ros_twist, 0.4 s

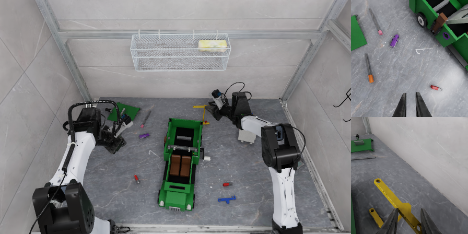R 601 -104 116, 64 68 -36, 76 -64 12, 33. L 340 285 180, 39 -35 -85, -69 -73 -1, 15. Camera -111 65 899, 63 0 -78, 0 -100 0

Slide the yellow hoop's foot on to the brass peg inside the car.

right_twist: {linear: {x: -0.013, y: 0.018, z: -0.094}, angular: {x: 0.02, y: 0.26, z: 0.02}}
right_gripper: {position: 0.032}
left_twist: {linear: {x: 0.000, y: 0.000, z: 0.000}, angular: {x: 0.00, y: 0.00, z: 0.00}}
left_gripper: {position: 0.015}
